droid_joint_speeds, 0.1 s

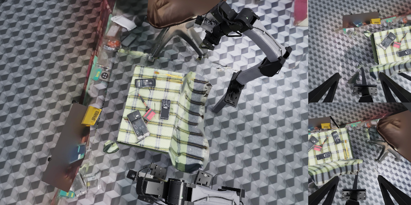R joints -13 76 99 -84 -6 -12, 275 -352 313, 48 2 -88, 1 -100 -1, 92. L joints 13 76 98 -85 6 11, 271 360 309, 46 2 -89, 2 -100 -1, 92. Camera 249 327 1296, 12 -27 -95, -92 -40 0

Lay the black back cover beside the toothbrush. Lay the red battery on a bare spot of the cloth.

[0.25, 0.04, -0.17, 0.23, 0.11, 0.17, 0.16, -0.32, 0.01, -0.16, 0.14, -0.16, 0.05, 0.30]
